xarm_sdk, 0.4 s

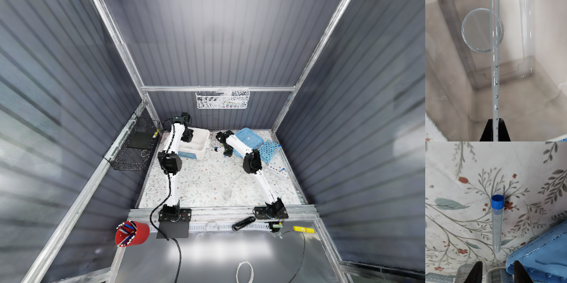R 423 -86 59, 4 -27 -96, 96 -24 11, 30. L 465 232 202, 21 -9 -97, 89 -39 23, 4. Camera -121 68 902, 63 -1 -77, -2 -100 0
right.set_servo_cartesian([422.9, -85.8, 59.2, 173.6, 14.4, 74.2])
right.set_gripper_position(270)
left.set_servo_cartesian([464.6, 231.8, 202.5, 166.9, -0.1, 66.5])
left.set_gripper_position(40)

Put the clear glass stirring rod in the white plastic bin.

right.set_servo_cartesian([423.0, -76.6, 60.0, 173.8, 12.6, 73.8])
right.set_gripper_position(268)
left.set_servo_cartesian([463.8, 231.9, 204.7, 166.4, 0.1, 66.4])
left.set_gripper_position(0)
